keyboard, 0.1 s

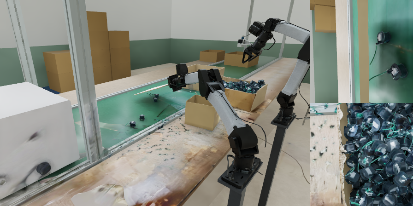R 581 197 1272, -35 89 31, 68 1 73, 95. L 98 360 1297, -38 35 86, 30 92 -25, 4. Camera 513, 0 36 93, 100 0 0

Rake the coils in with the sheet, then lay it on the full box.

L> d5 f4 s6 k3 l2 x4
